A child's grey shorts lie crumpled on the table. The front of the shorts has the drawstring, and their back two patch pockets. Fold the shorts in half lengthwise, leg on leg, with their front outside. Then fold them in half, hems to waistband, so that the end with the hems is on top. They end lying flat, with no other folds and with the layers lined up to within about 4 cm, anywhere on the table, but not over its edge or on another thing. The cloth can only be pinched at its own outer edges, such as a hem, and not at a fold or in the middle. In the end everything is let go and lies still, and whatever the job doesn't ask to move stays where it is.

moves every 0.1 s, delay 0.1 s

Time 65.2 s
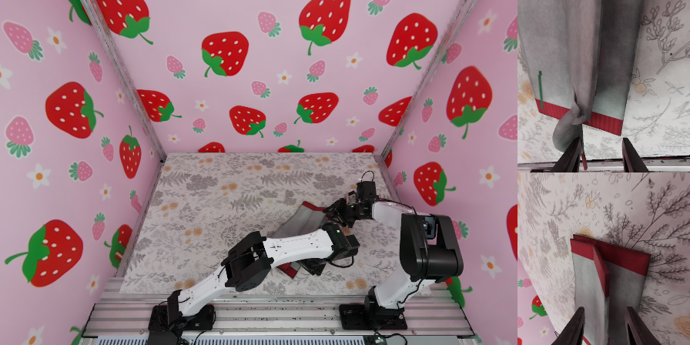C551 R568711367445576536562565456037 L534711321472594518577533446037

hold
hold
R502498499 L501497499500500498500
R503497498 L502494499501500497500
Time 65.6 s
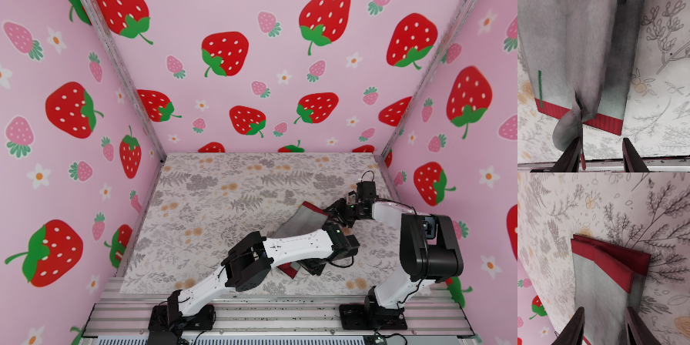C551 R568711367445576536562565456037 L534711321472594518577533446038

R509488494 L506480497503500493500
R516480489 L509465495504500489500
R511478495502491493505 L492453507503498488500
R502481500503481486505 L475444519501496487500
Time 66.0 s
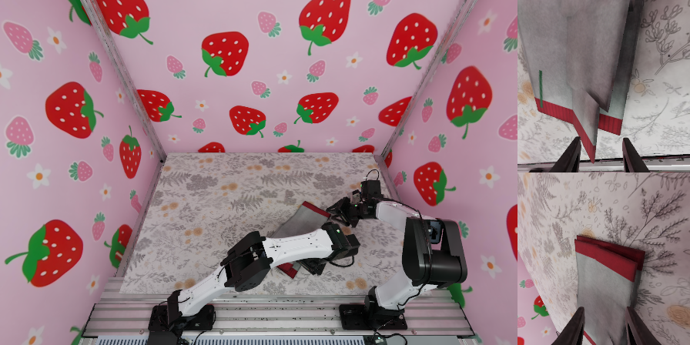C551 R571706367446576538562565456038 L534709321474595518578532447038

R494493506503471479500 L455448531498494488500
R492506505501465473500 L443458541496492488500
R493520501498462470500 L437470540496493489500
R496525499497461469500 L439477534496495488500
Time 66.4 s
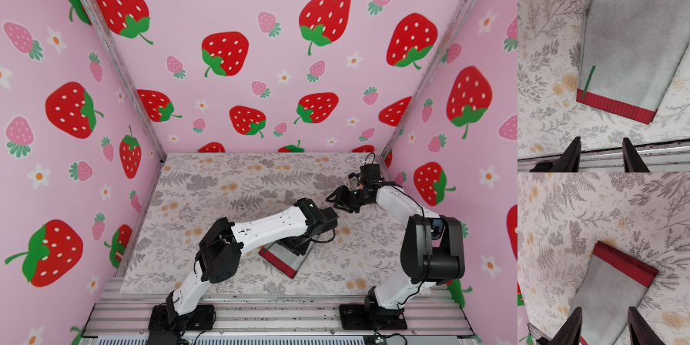C551 R569697373452581533581556481041 L517695332480597515586525456038

R498525499498459469500 L441481528498498487500
R499524500498457470500 L441482526499498485500
R500525500497456471500 L439484523501499485500
R500526499495455471500 L438487522503499485500
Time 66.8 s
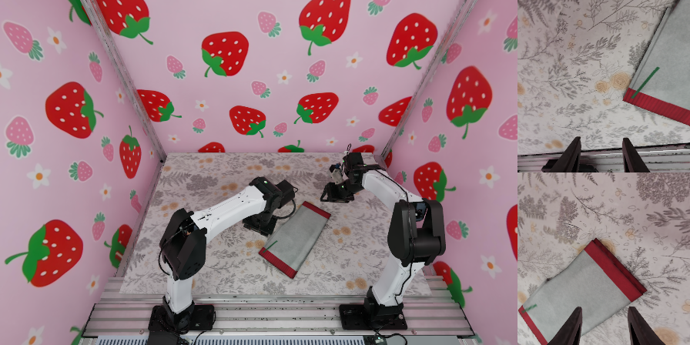C551 R566699378466592520593531518041 L493691342485599508592517466038

R501527498494454472500 L437492518505500486500
R501528498492454473500 L437495517506500486500
R501528498491453474500 L437499515508500487500
R502529497490453474500 L437502515511501487500
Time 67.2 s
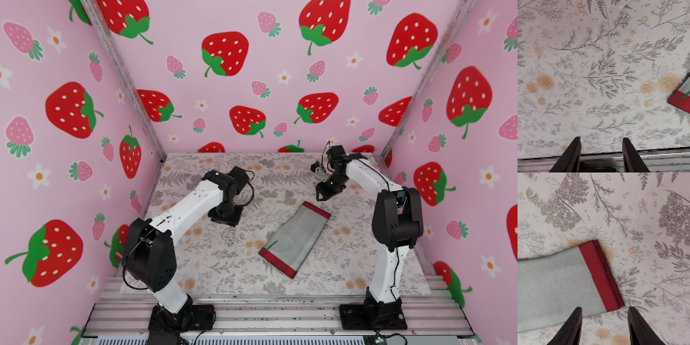C551 R563702384483598510581508558041 L466690348494600507597508477038

R505525492490466480500 L463500511510504490500
R508521487490479486500 L489497509509507492500
R510516486491490491500 L511494509508510494500
R508514489493495494500 L513495506507508495500
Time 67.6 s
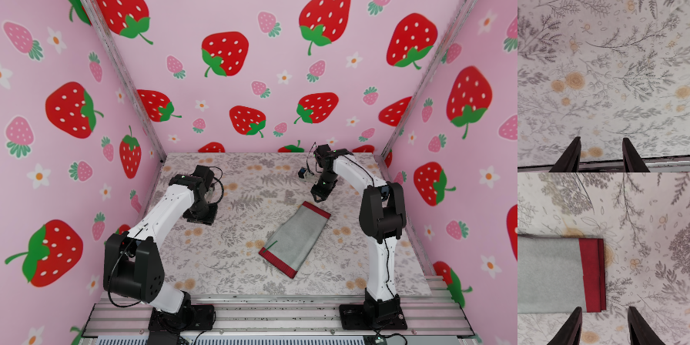C551 R562705385496600504560499580041 L450692350499599510598503482038

R506514491493497495500 L510495504506506496500
R506515491493498496500 L509495503505505496500
R504514492494498497500 L507495502504504497500
R503509494496499498500 L505496502503502498500
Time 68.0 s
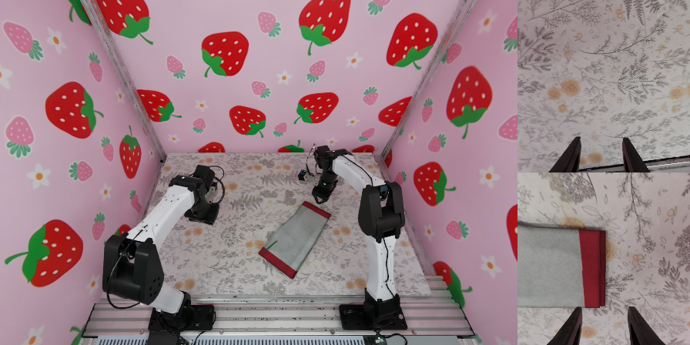C551 R563707384499600501557500582041 L452691351502599513597501477038

R501504496 L503498501
R500502497
R500502498
R500502498
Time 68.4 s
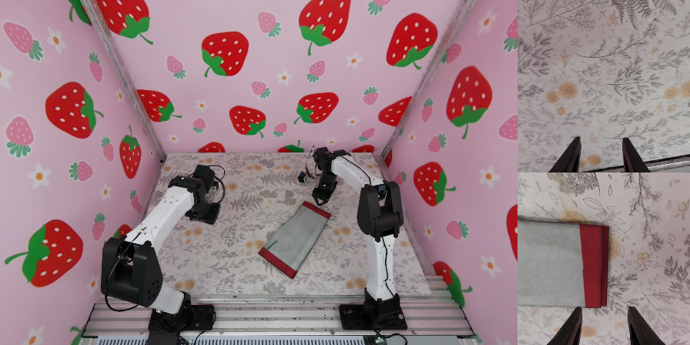C551 R564709383501600499557501582041 L453690351504599515597500475038

R500502498
R500502498
R500501498
hold
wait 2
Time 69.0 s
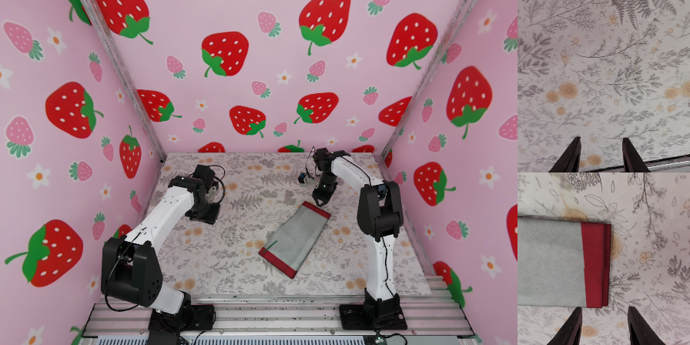C551 R564709382501600498557501582041 L453690351504599515597500475038

hold
R498502501
R498505501
R497506501
R496507502
R496508504502501501500
R495508504
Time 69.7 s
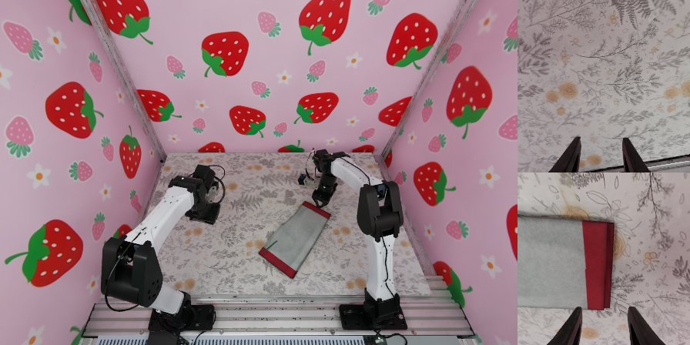C551 R564710382501600497557502582041 L454690351504599515597500475038

R495509504
R495509504
R495509504
R495511503501502501500
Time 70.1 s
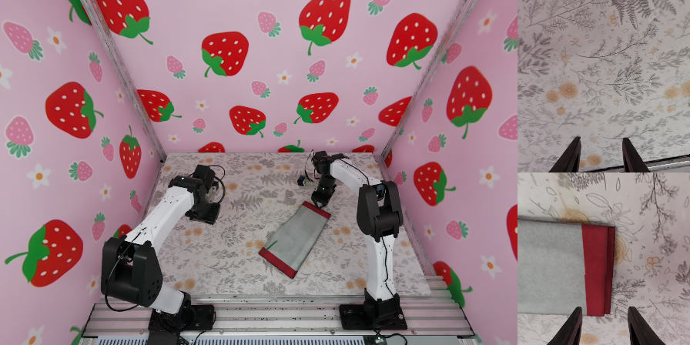C551 R563712382501600498556501583041 L454690351504599515597500475038

R495511504
R495511503
R495511503
R495512503
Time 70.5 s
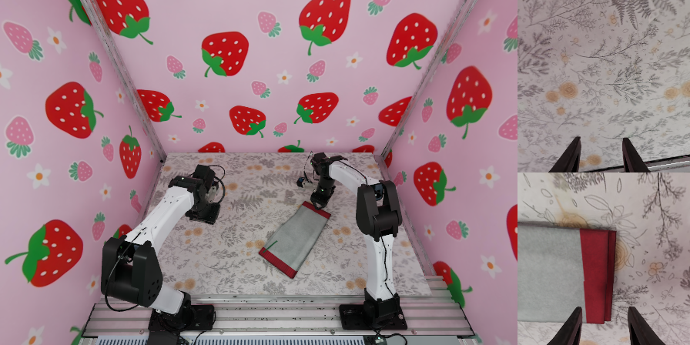C551 R563715382501600498557501582041 L454690351504599515597500476038

R495511503501502501500
R495511503
R495511503
R496511504
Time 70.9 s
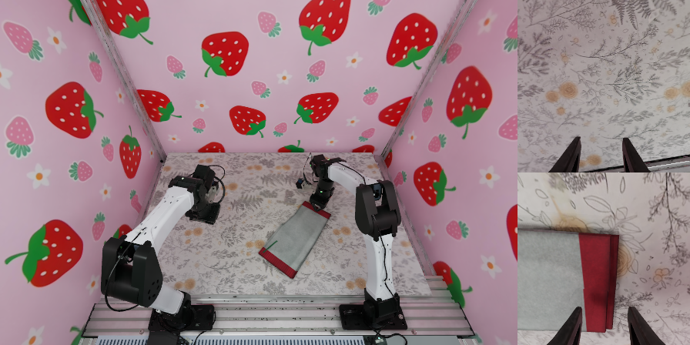C551 R562717382501600498557501582041 L454690351504599515597500476038

R496512503
R497510503
R497507503
R497505503
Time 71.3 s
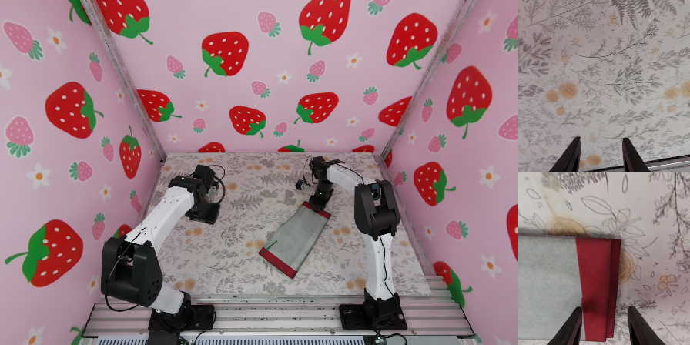C551 R562720382501600498557501582041 L454690351504599515597500476038

R497503503
R497504502
R497503501
R497502501
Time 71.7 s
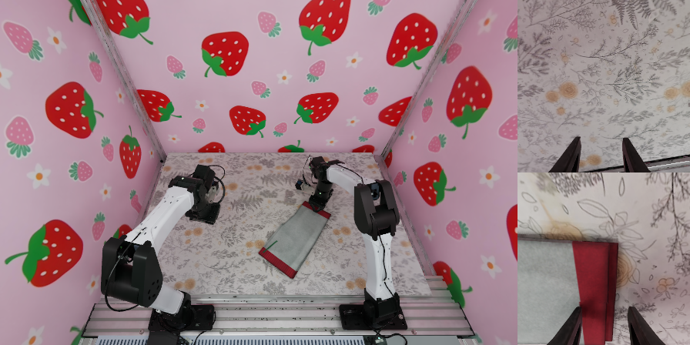C551 R562720382501600499558501582041 L454690351504599515597500476038

R498501500
hold
hold
R500500500500501500460
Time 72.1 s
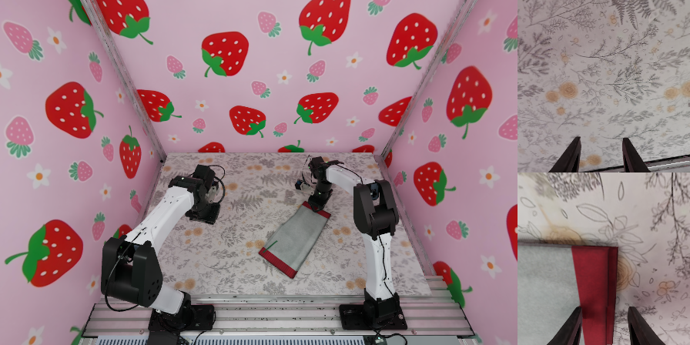C551 R561721383501600499558500581041 L454690351504599515597500476038

R500500500500500500460
R500500500500500500481
R501500499499500500489
R501500499499500500489
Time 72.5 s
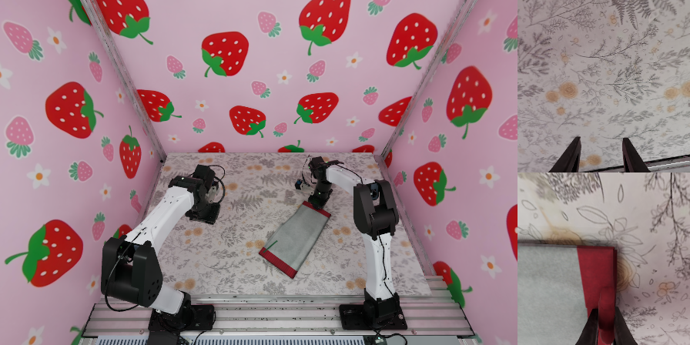C551 R561721383500600499559500581012 L454690351504599515597500476038

R501500499499500500489
hold
hold
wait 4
R500489501502500498490
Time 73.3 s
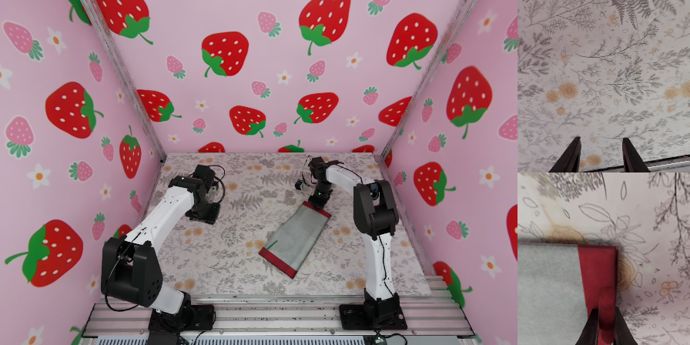C551 R561721382500600498559501581012 L454690351504599515597500476038

R500478500504500497490
R500467500506500495490
R499456501509500494490
R496440499514500493490
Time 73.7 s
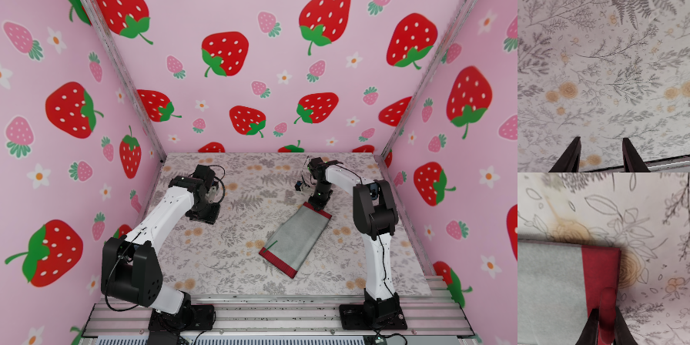C551 R561720380503600496558501581012 L454690351504599515597500476038

R495428498518500491490
R490422490521500490490
R489424482521501488490
R486431471521502486490
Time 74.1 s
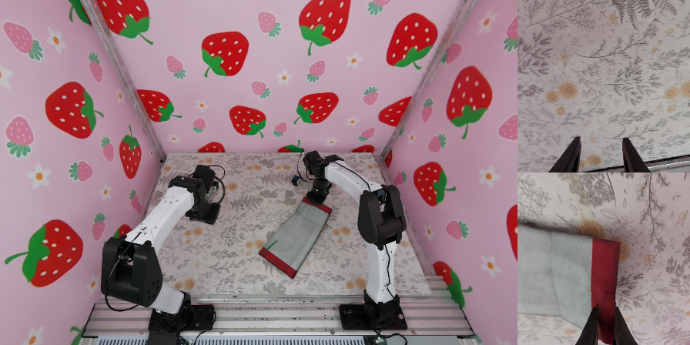C551 R557703378509599510556487582012 L454690351504599515597500476038

R486437464522503485490
R483446458522504485490
R482451455524505485490
R481460454525506486490
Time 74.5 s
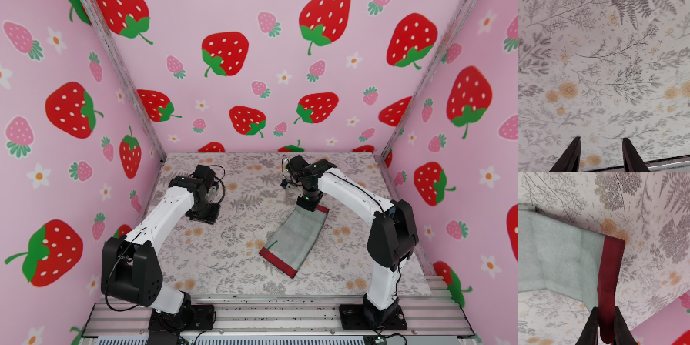C551 R548689368519595525550469581012 L454690351504599515597500476038

R481467452526507487490
R482477453526507487490
R482483454527507488490
R483494457527508489490
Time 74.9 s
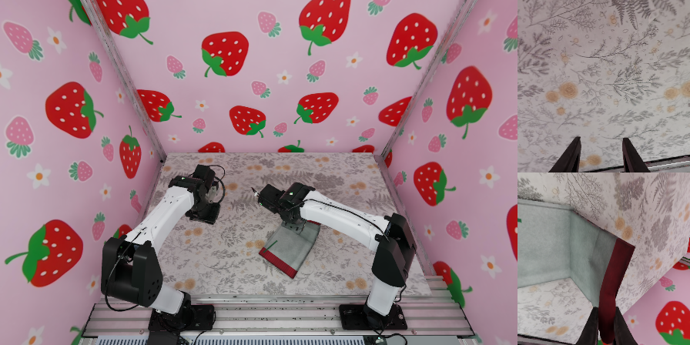C551 R534682347532584544541446574012 L454690351504599515597500476038

R484505460526508490490
R487517467523507491490
R489521472520506493490
R492521479517505497490
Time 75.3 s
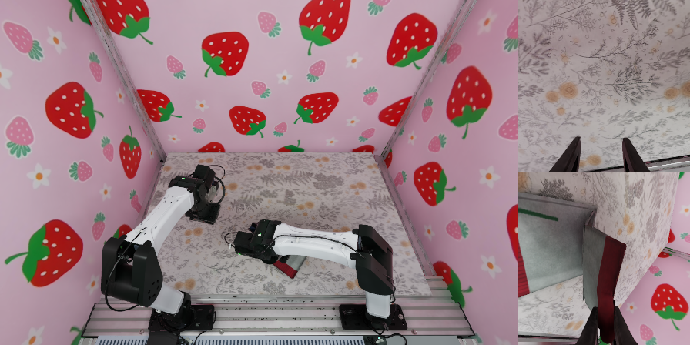C551 R526687333541573555535432564012 L454690351504599515597500476038

R492523483515504499490
R494524488512503500490
R494526491510501501490
R495526494508500502490
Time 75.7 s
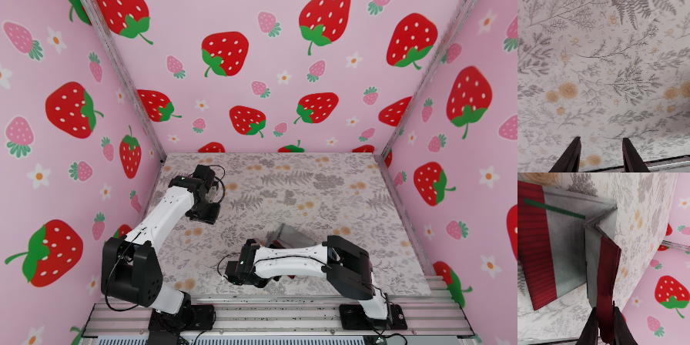C551 R522698324547565560533424557012 L454690351504599515597500476038

R494526496507500503490
R494515500507499504490
R495507502506499504490
R496504501504500505490
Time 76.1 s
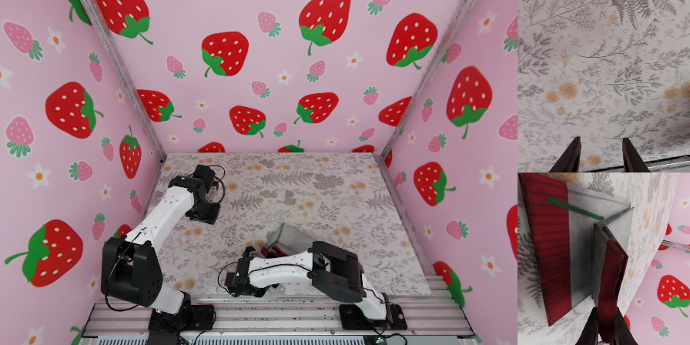C551 R521706322548561563531421553012 L454690351504599515597500476038

R497503501503500504490
R498503501503500503490
R498503501502500503490
R498502500502500503490
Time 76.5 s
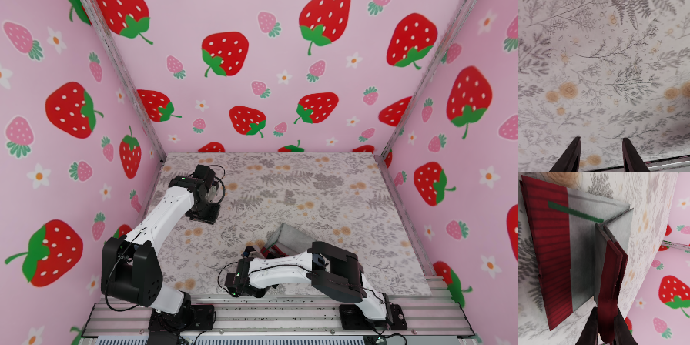C551 R521707322547561564533421552012 L454690351504599515597500476038

R498501500
hold
hold
hold
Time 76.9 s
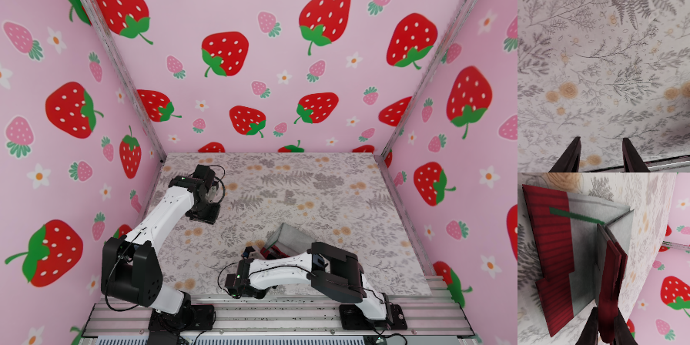C551 R520707322546561565534421551012 L454690351504599515597500476038

hold
hold
R500499500500500500526
R501499500500500500526
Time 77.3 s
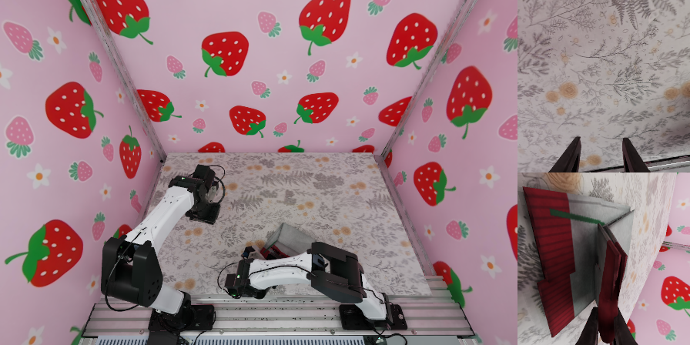C551 R520708322545561565535421550014 L454690351504599515597500476038

R501498500500500499520
R502496501
R502495501
R502495501
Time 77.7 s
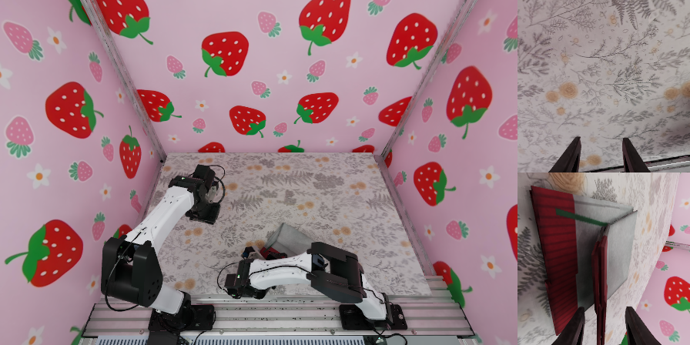C551 R520708322545562564536422551036 L454690351504599515597500476038

R500493499
R499492497
R492482489501500500500
R487474483501500501500
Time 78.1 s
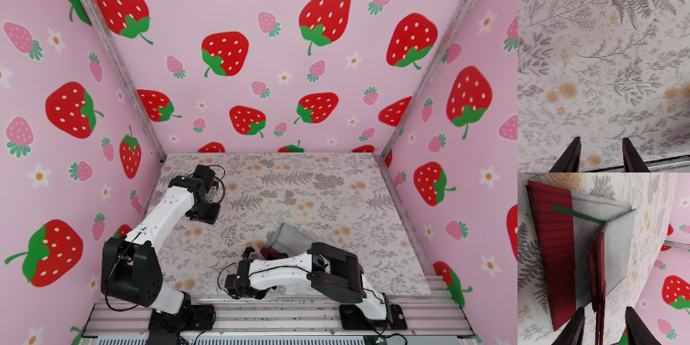C551 R520708321546562564535421551036 L454690351504599515597500476038

R501467493495506505500
R521464506488513507500
R543466521479520510500
R553466529474524514500
